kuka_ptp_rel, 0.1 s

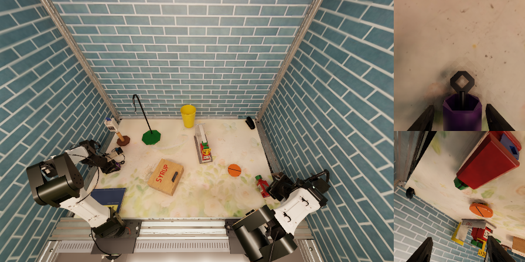R joints -63 60 43 -60 -40 72, 179 -422 137, 65 14 -75, -60 69 -40, 68. L joints 31 106 65 -45 20 78, 314 429 25, 24 -25 -94, -73 -68 0, 63. Camera -58 -60 801, 64 -1 -77, -1 -100 1

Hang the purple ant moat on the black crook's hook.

R: PTP_REL {A1 2.46, A2 -1.47, A3 0.12, A4 0.44, A5 0.85, A6 -0.89}
R: GRIP(67.5)
L: PTP_REL {A1 -0.03, A2 -0.03, A3 -0.05, A4 0.09, A5 0.00, A6 -0.02}
L: GRIP(62.0)
